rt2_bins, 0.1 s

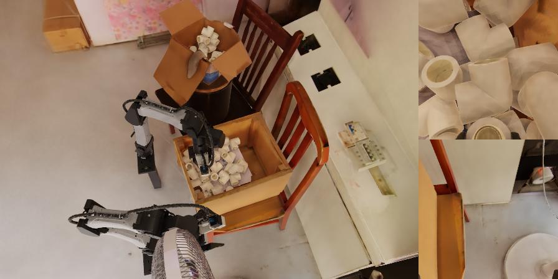R 269 -280 308, 85 -3 -53, -4 -100 0, 93. L 263 25 199, 3 -29 -96, -100 1 -3, 32. Camera 194 -527 1348, 9 50 -86, 99 -17 0

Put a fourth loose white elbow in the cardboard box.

0 128 128 128 128 128 128 0 128 128 128 129 128 128 192
